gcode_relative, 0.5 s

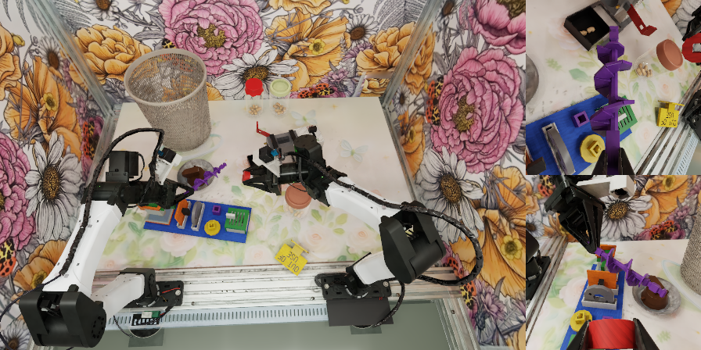R 259 1 225, 6 97 -23, 100 -7 -2, 34. L 233 171 201, 31 -73 -61, -56 -65 51, 10. Camera -155 -19 937, 51 -2 -86, -4 -100 0

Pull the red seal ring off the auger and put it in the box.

T1 G91 G1 X-1.1 Y0.3 Z-1.2 A-0.2 B0.1 C0.4 S0.0
T2 G91 G1 X-4.5 Y-6.8 Z10.0 A-2.1 B27.2 C16.8 S0.0
